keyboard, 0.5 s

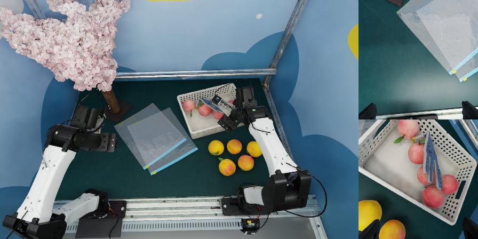R 200 748 533, -18 79 58, 62 -37 69, 90. L -308 724 386, 3 91 41, 100 0 -7, 91. Camera 966, -1 83 56, 100 2 0

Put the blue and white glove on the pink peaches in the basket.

R> f1
